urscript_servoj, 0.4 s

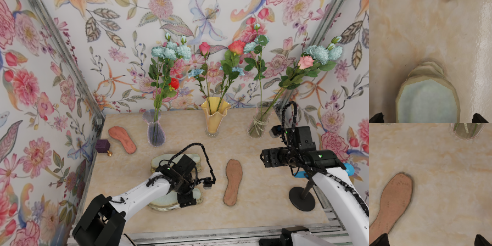R joints 3 66 65 -55 -2 -2, 291 -278 220, 56 6 -83, 11 -99 0, 78. L joints -43 89 57 -41 16 40, 205 49 82, 4 -39 -92, -100 -8 -1, 80. Camera -80 79 883, 65 -2 -76, -5 -100 -2
servoj([0.0551, 1.1438, 1.1291, -0.9677, -0.0305, -0.0375]) # right
rq_move(42) # right
servoj([-0.7549, 1.5496, 1.0033, -0.7219, 0.2783, 0.6964]) # left
rq_move(36) # left

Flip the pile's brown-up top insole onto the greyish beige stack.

servoj([-0.6590, 1.3744, 1.0528, -0.9035, 0.2437, 0.5949]) # left
rq_move(35) # left
